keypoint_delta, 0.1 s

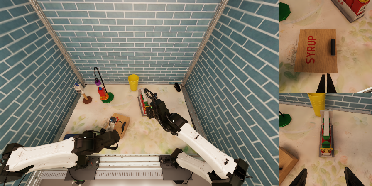R 89 563 342, -18 62 76, 98 3 22, 66. L -160 639 213, 18 75 63, 95 4 -32, 4. Camera 801, 1 77 64, 100 -1 0

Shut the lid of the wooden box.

R500506500505504497496503495 L500500500504501499496500501
